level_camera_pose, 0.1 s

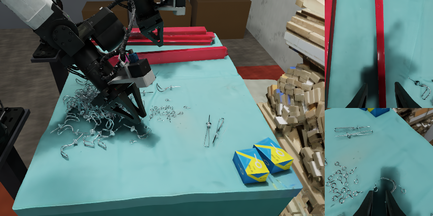R -51 355 398, 65 67 -36, -48 -1 -88, 20. L -10 312 694, 40 91 4, 15 -2 -99, 41. Camera 391, 0 64 77, 100 0 0
R487589350565567464452499412020 L497578423540591504515498401041

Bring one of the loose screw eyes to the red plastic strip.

R488589349565565462451498413019 L498581424541591507516500401040
